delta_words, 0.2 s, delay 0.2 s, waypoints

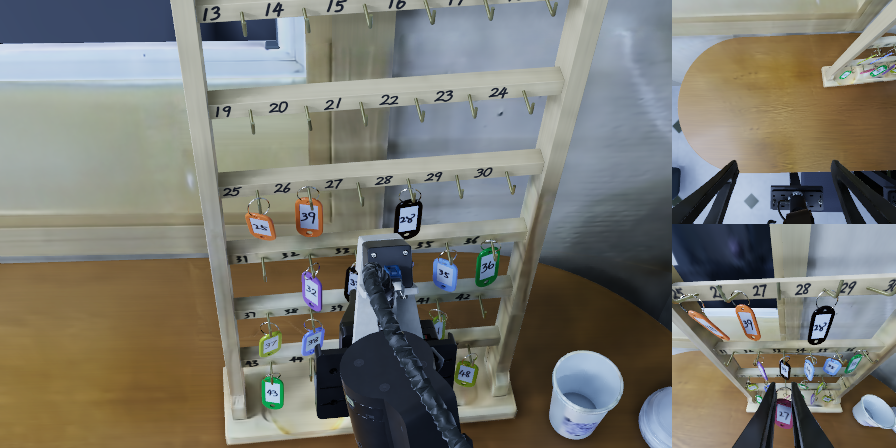R 29 652 435, -13 28 95, 99 3 12, 17. L -275 628 275, -1 88 48, 100 1 1, 93. Camera 949, 1 78 62, 100 -1 0

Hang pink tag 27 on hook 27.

R right 4 up 64 away 3 tipnear 2 tipright 1 close 4 L right 0
